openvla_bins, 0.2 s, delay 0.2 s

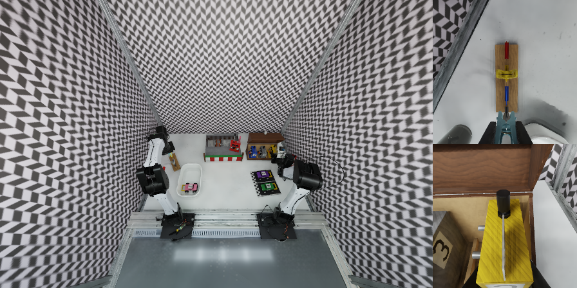R 479 80 995, 2 -51 86, 100 1 -2, 34. L -348 57 883, -15 36 92, 88 -37 29, 18. Camera 896, -1 -63 -77

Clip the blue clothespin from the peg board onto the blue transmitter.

128 128 128 128 128 128 0 128 128 128 128 128 128 31
